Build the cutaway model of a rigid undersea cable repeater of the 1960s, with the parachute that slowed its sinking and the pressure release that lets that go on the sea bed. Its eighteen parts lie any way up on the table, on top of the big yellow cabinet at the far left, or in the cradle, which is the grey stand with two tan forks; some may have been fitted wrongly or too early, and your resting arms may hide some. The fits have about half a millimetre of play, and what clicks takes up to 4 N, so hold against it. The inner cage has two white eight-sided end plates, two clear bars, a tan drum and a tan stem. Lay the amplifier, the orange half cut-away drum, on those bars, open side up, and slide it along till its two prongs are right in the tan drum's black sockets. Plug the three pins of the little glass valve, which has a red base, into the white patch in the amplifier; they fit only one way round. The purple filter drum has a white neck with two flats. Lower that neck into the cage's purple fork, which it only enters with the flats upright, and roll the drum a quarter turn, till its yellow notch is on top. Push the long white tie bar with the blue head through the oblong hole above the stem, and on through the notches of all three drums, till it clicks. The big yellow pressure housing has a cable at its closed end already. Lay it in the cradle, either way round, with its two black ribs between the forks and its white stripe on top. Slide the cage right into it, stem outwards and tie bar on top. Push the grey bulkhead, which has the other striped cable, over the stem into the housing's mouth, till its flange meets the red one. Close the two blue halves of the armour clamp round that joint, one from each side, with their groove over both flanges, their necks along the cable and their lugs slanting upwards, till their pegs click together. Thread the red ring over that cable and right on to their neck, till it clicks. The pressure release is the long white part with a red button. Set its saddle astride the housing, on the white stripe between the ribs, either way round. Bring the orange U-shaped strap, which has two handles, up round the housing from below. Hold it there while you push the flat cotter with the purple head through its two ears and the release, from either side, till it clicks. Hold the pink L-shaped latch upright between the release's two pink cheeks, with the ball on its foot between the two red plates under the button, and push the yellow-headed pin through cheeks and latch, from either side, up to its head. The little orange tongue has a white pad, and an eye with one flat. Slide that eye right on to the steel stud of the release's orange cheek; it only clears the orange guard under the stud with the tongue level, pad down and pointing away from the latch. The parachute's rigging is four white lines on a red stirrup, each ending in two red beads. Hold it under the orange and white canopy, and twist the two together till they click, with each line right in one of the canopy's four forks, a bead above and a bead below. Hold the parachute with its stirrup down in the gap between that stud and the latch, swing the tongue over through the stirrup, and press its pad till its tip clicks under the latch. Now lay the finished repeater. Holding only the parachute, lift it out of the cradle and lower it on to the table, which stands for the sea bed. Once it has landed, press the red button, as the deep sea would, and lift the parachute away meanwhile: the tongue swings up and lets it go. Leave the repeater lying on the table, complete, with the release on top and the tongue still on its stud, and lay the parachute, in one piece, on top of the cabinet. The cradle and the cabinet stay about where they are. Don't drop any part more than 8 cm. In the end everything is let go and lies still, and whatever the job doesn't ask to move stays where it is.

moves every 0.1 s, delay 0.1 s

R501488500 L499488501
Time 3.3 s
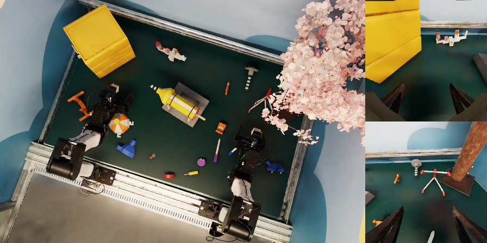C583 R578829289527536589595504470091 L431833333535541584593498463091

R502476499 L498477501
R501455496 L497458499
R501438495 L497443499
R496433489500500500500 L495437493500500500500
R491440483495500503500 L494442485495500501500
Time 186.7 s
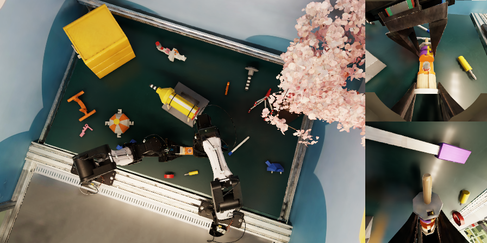C583 R516844263480595476497475403035 L499845264586551501500502400044

R501497493490500501490 L500500497
R501497493495500501490 L500500497
R501497493496501500490 L500500498
R501497494496501500490
R501497494496501500490
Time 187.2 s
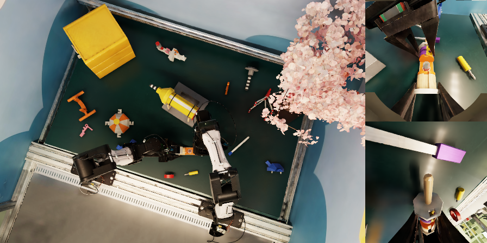C583 R517843263480593468497467406035 L499845264586551500499501400044

R501497495497501500490
R501498496
R501499497
R501499498
hold
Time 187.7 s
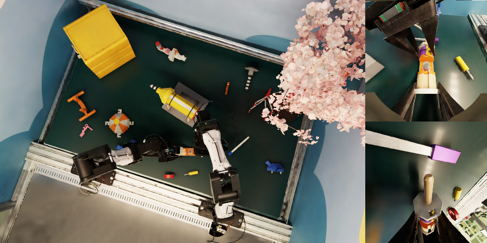C583 R517843262480592466497465406035 L499844264587550498498501400044

L499501501
L499502501
L499502501
L499502501
L499502502
L499502502
L499502501
L499502501
L499501502
L499501501
L498501501
L499501501
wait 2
R500500500500500500519
R499500500500500500519
R499500499500500500517
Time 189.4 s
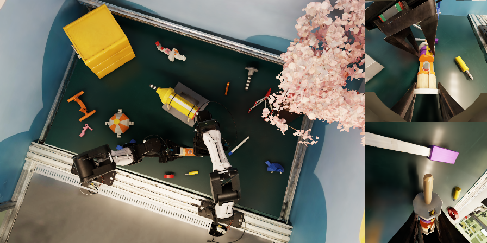C583 R517843261480592465497464407044 L499844263586550499498501400044

hold
R499502500
R499502500
hold
hold
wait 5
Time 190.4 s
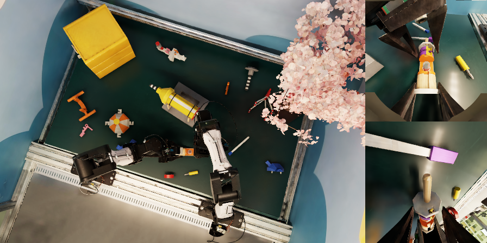C583 R517843262480592466497464407053 L499845263586551499498501400044

hold
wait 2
R499500500505500500505
R499500499511499500505
R499498500517500500500
R498493506522500500500
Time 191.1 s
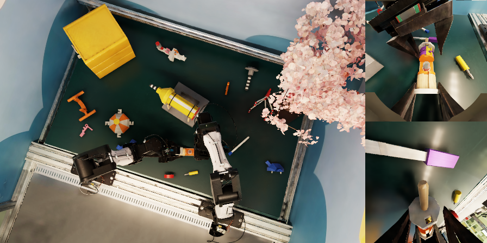C583 R517845260480592466496465407057 L499845263586551499498501400044

R497492510524500500500
R497494510524500499500
R498496510524500499500
R498496511525500499500
R498495511525500499500
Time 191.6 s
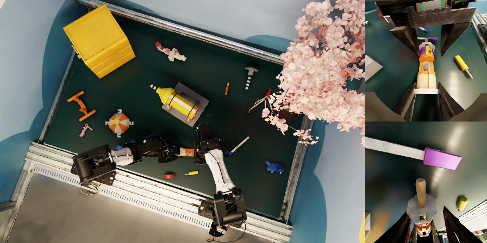C583 R517844259479598493497492400057 L499845263586551498497501400044

R499495513526500499500
R499495513520500499500
R499494513513501499500
R498495512508501499500
R498495511506500499500
